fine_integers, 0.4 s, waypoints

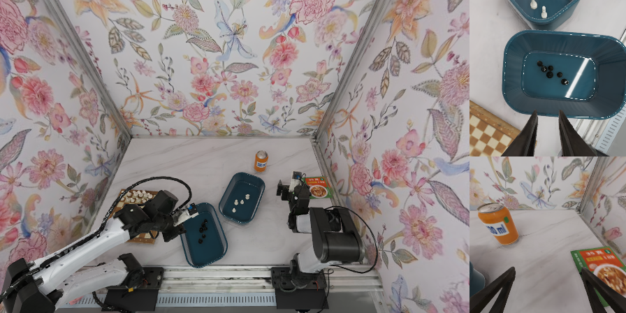R 369 -328 90, 94 -10 -34, -9 -99 3, 95. L 155 136 111, 19 -37 -91, -89 -46 0, 31. Camera -120 -60 882, 63 -1 -77, 0 -100 1
36875,-32830,8953,25044,-895,17555,9460,15453,13555,11072,24480,-14874,5373,3115

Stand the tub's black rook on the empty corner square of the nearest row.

36878,-32830,8961,25041,-896,17558,9460,14346,12932,11155,24373,-15647,4724,3095
